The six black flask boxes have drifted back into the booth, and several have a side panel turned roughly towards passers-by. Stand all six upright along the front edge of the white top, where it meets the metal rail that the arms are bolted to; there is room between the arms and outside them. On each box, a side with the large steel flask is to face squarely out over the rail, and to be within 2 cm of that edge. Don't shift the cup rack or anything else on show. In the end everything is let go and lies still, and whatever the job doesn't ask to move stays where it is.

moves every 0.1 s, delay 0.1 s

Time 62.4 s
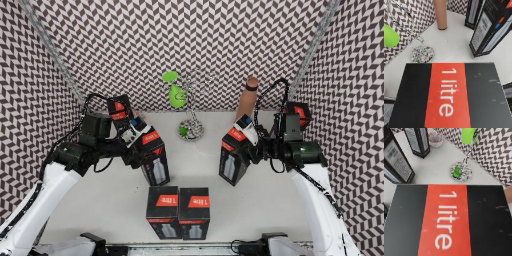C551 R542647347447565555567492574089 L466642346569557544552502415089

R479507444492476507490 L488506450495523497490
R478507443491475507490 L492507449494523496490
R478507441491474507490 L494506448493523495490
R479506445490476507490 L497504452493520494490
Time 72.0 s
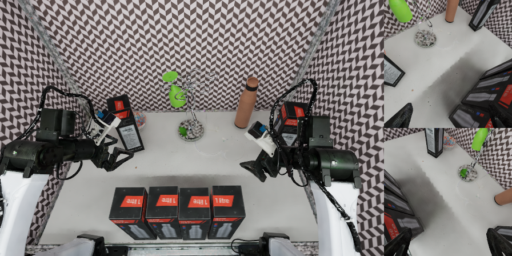C551 R547633332446565553562489577093 L451628337563562546570479432094

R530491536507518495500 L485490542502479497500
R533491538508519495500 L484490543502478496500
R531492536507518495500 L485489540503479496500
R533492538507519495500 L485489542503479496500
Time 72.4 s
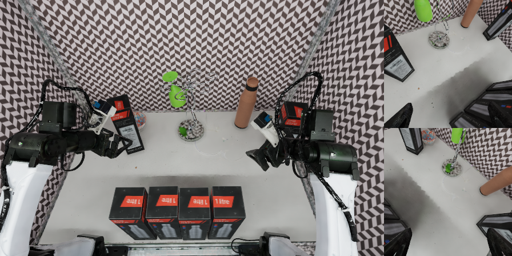C551 R555633341459567562573484566093 L447628346555563555581476447094

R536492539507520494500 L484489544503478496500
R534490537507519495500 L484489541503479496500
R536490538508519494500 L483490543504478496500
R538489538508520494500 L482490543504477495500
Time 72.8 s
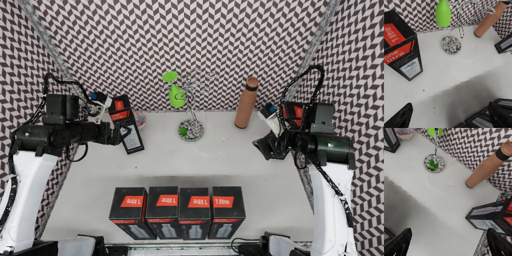C551 R563635350472568568582480554093 L443629355546564562589473463094

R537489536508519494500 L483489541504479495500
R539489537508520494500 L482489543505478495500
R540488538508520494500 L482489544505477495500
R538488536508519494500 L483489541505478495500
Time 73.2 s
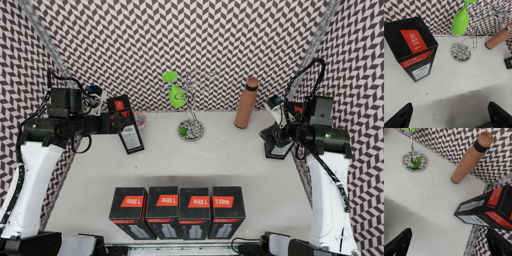C551 R573635359487568572588475540093 L438629365536564568593469480094

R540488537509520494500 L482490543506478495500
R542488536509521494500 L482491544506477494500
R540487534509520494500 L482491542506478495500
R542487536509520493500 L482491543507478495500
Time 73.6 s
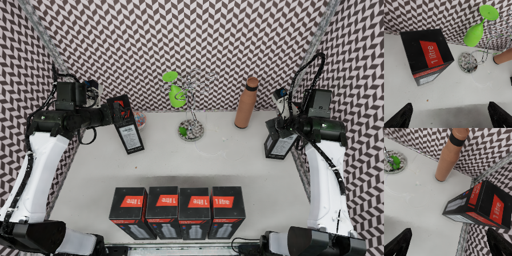C551 R582637368502568573592470525093 L434630374525563573594466497094

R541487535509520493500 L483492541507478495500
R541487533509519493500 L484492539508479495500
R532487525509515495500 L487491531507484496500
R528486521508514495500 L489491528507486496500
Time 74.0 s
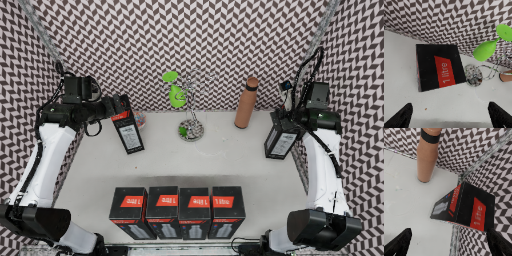C551 R592638377516567573593465511093 L430632383515563577592463513094

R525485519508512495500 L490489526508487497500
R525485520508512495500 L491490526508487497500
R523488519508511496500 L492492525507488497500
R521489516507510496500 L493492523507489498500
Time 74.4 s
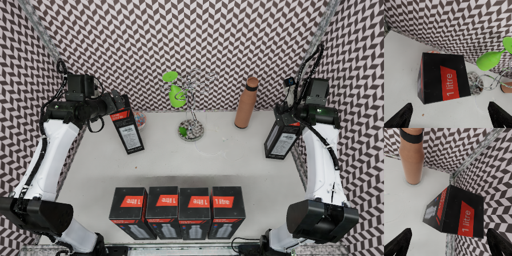C551 R597638381525565572593462502093 L428632387509561578589460521094

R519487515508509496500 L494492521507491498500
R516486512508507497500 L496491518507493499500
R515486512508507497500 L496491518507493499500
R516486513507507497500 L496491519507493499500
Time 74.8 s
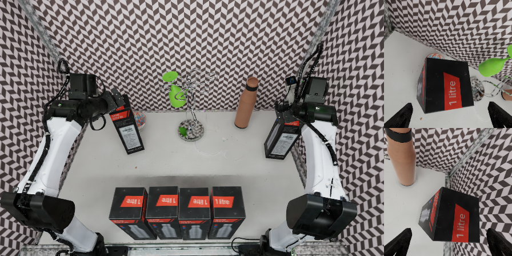C551 R600638383529564571592461498093 L426633390505561579587459526094

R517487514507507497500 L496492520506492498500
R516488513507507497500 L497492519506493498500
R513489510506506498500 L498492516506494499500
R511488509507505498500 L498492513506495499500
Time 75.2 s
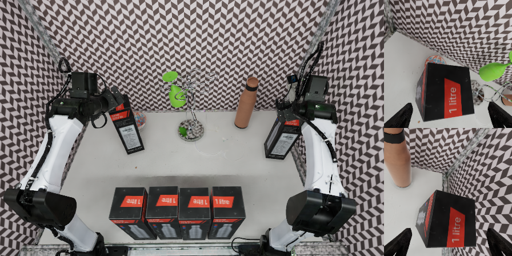C551 R602638385532564570591460495093 L425633392503560580586458529094

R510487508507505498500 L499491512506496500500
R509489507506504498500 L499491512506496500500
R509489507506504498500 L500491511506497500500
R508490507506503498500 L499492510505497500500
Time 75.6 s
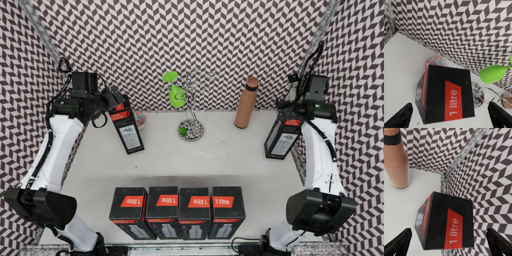C551 R603637385533562571591459493093 L425632393501559581585458530094

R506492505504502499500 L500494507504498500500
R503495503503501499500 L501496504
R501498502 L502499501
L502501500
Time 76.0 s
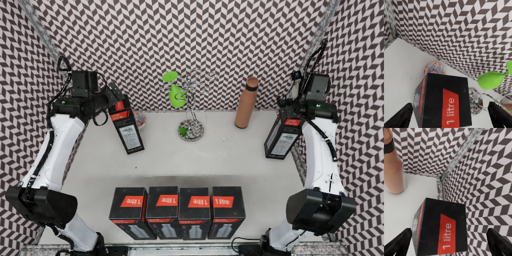C551 R605635387536558573590458489093 L424630395498556583584456531094

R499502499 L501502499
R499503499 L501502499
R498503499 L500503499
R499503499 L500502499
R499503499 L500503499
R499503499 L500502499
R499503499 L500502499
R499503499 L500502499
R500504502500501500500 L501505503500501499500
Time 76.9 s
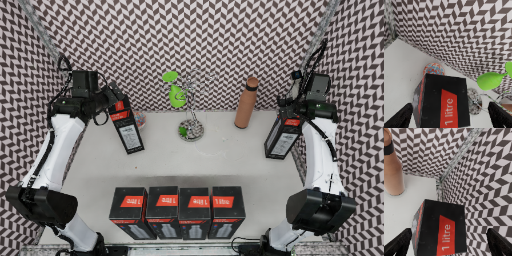C551 R605634387536558573590458488093 L424630395499555583584456531094

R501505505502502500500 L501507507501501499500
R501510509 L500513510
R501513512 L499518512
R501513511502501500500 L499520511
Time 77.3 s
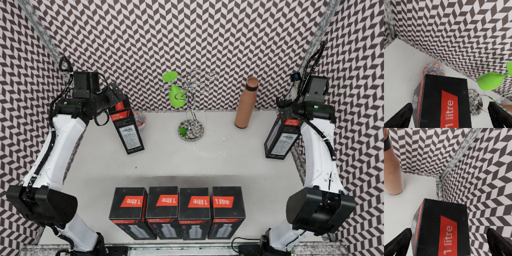C551 R605638388537559572590458488093 L425632396499555583584456530094

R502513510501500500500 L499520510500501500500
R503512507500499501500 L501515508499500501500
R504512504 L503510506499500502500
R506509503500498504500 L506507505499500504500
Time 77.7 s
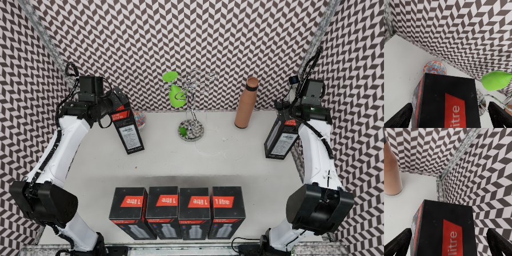C551 R606642389537559572590459487093 L425638398499557582585457531094

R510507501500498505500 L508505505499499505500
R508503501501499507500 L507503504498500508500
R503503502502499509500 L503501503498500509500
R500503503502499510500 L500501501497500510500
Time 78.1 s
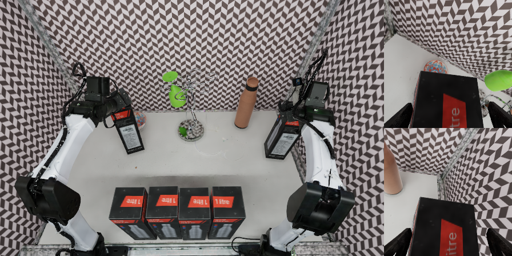C551 R608644389534560572592463487093 L427640400496558581586461533094

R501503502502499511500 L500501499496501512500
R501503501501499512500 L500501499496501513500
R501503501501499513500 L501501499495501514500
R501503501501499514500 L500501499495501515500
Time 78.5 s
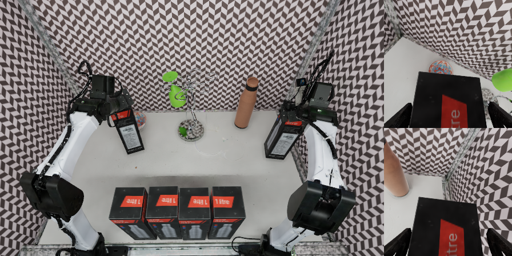C551 R608645390528562574595472487093 L428641400490561579589470534094

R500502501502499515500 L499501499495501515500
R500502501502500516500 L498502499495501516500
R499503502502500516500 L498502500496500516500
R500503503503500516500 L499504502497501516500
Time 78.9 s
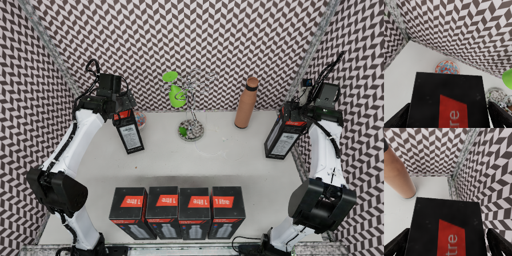C551 R609647390520564574598485486093 L428643400483563576592483535094

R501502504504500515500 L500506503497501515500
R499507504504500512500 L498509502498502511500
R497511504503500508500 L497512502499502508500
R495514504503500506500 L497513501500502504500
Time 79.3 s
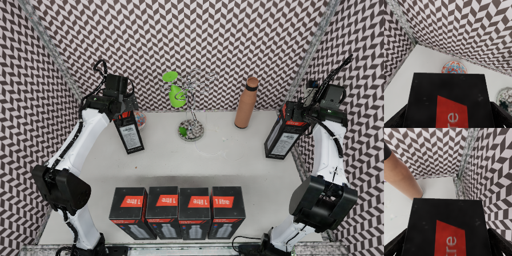C551 R609649390513564576599498485093 L429645401476562574594495535094

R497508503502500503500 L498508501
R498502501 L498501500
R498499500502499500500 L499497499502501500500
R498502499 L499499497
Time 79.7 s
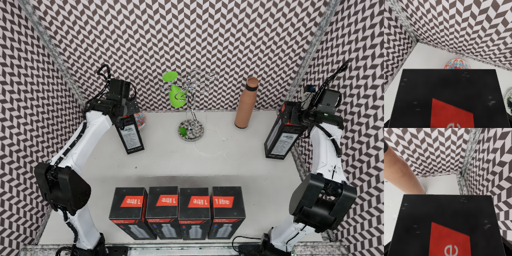C551 R608654391510565575599502485093 L428650401474563573594499534094

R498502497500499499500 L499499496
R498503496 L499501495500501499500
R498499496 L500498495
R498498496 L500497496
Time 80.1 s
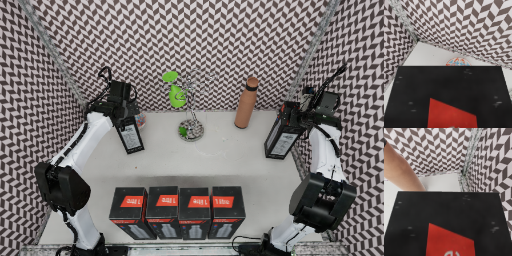C551 R608656391509565575599502486093 L428652401473563573594500535094

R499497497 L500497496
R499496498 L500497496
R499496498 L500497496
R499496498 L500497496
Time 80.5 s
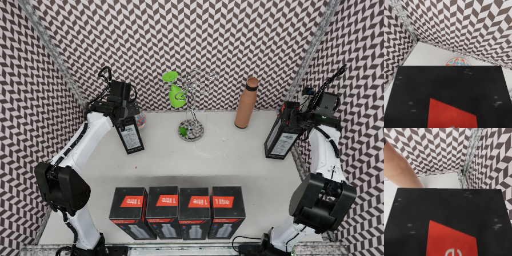C551 R608657390509565575599502486093 L428652401473563573594500535094

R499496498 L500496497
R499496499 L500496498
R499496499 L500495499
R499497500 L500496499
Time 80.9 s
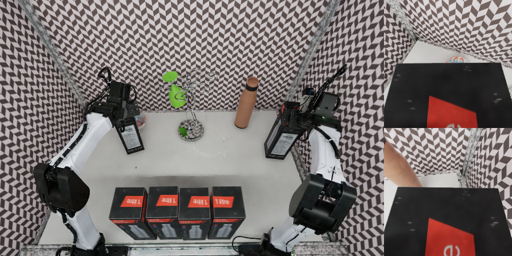C551 R608656390510565575599501485093 L428652400475564573594499534094

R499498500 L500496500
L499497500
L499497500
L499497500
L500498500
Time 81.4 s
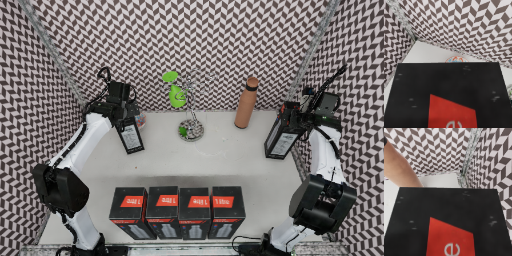C551 R608656390510565576599501486093 L428652400475564573594498533094

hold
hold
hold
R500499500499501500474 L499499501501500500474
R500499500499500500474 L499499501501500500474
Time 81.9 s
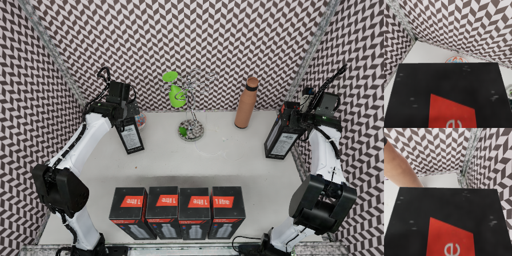C551 R608656390510565576599501486091 L428651400475564573594498533092

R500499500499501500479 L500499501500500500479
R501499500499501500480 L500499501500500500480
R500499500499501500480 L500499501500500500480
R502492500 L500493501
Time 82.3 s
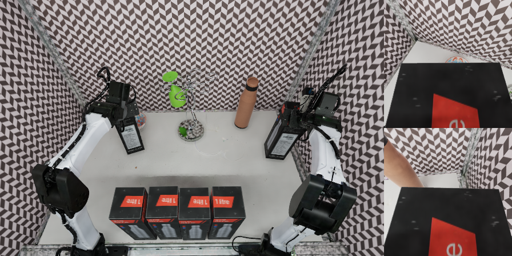C551 R608656390510565575599501486089 L428651400475564573594498533089

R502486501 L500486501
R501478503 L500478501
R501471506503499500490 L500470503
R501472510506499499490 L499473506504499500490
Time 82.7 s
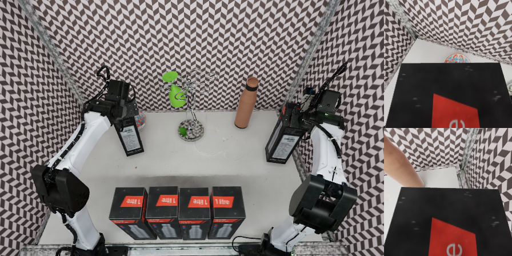C551 R608655387511570570599501484089 L429650398476566571595499532089

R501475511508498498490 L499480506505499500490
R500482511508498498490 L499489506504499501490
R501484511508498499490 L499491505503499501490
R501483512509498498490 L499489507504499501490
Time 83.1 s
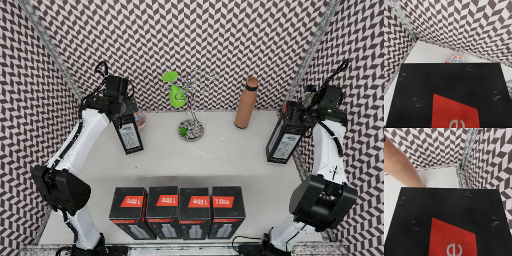C551 R608653386511571569599501484089 L429646398476566571595499532089

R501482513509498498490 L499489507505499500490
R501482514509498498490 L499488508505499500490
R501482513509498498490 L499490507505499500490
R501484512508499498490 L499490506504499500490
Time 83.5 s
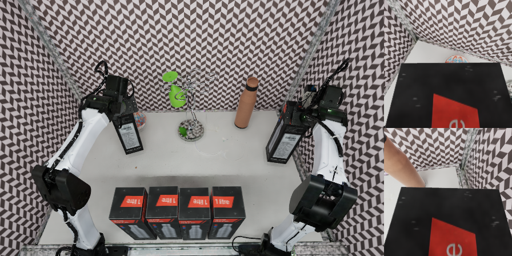C551 R608652387511570570599501484089 L429646399477566571595499532089

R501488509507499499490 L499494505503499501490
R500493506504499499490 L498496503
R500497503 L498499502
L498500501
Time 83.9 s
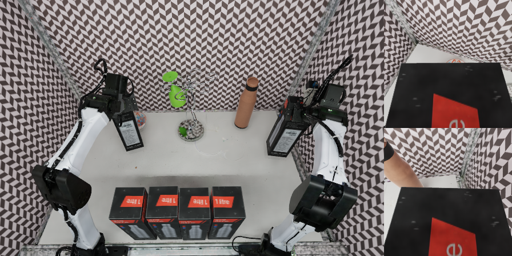C551 R608648390511566575599501485089 L429644400476564573595498532089

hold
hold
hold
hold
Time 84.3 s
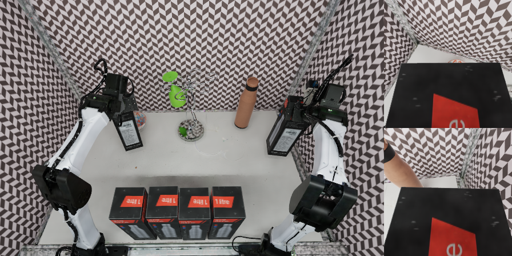C551 R608648390511565575599501485089 L428644400475564573594499533089

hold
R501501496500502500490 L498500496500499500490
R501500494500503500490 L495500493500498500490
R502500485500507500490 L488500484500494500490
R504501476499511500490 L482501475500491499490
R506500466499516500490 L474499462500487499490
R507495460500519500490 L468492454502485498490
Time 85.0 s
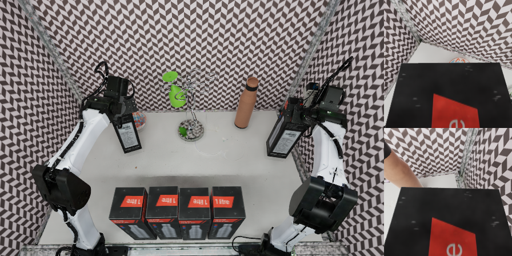C551 R608650388513566574598501481089 L427647398472565571593501536089

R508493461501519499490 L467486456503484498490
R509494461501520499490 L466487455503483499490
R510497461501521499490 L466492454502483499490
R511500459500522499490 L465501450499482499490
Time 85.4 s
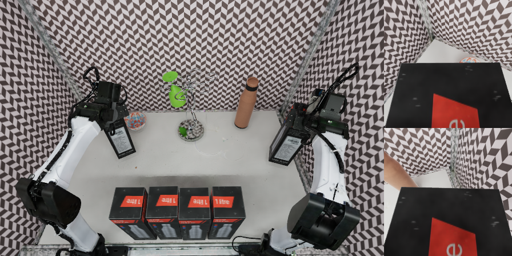C551 R609648377524566572594502467089 L419643388464562569588498547089

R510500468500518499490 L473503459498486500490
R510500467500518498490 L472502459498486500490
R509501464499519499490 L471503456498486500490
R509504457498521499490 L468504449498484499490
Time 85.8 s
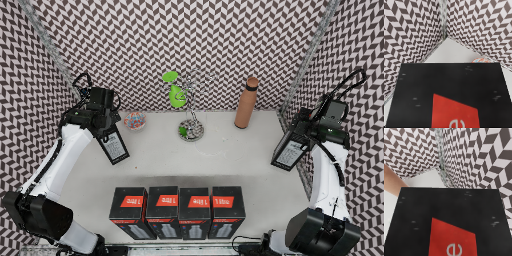C551 R611647369534564569589502454089 L412643379456562565582497557089

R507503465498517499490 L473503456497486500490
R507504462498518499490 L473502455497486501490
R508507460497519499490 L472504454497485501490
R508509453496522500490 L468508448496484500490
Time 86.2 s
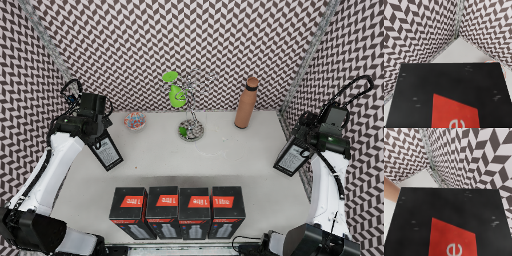C551 R613646362543563565582503443089 L405642369450561561575495566089

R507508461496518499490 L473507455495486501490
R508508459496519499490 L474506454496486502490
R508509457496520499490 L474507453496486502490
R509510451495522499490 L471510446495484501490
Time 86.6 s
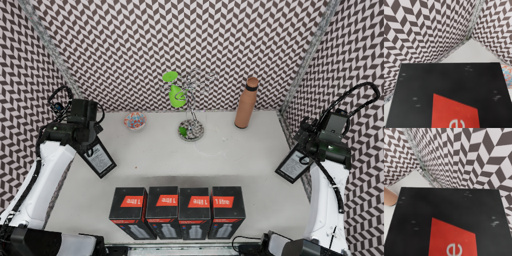C551 R614645353551563559573504432089 L399642359444561556567494574089

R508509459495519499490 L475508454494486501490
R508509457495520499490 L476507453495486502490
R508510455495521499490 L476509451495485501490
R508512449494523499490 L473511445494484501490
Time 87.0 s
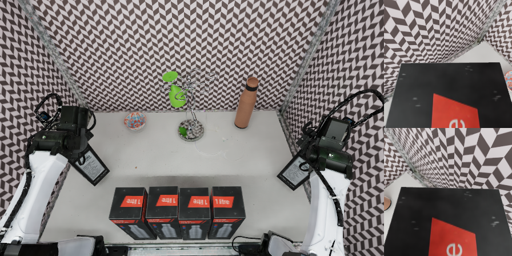C551 R615645344558563552563505423089 L392641350439561550558493581089

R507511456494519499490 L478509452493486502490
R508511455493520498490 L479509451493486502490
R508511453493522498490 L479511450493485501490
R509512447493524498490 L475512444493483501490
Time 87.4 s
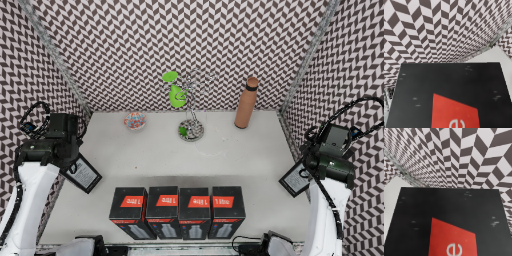C551 R615645336563563544553507415089 L386641339433561543548491587089

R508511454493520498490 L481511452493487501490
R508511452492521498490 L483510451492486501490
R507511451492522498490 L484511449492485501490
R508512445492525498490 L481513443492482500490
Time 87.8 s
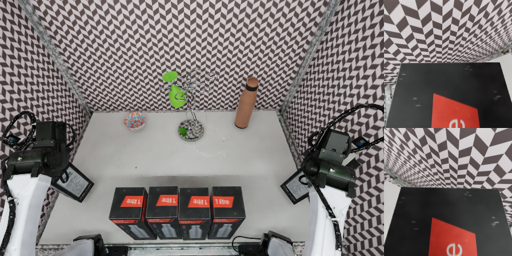C551 R616645327568564537542508409089 L381640329429561535537490592089

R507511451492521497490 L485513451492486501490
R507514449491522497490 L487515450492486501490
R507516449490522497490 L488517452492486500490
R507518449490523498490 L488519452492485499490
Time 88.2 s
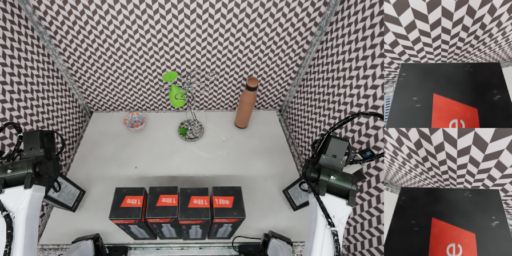C551 R616646319571564528529509405089 L376641317425560526525490596089

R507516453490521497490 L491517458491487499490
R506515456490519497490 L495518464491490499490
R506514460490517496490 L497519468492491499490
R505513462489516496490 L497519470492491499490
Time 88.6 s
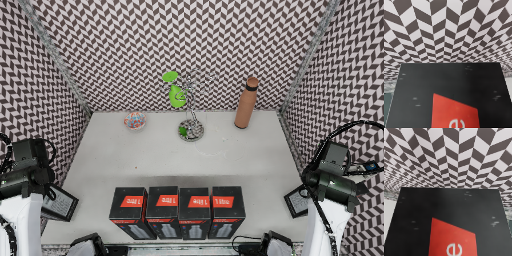C551 R616649312573566519517510402089 L372643308422561517514490599089

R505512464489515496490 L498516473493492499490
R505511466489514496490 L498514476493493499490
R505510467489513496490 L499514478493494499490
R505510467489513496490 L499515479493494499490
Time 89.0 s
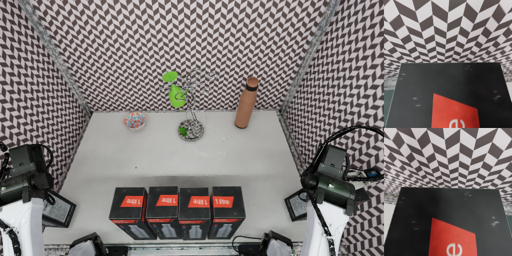C551 R616650309574566515511510401089 L371645304421561512508491599089

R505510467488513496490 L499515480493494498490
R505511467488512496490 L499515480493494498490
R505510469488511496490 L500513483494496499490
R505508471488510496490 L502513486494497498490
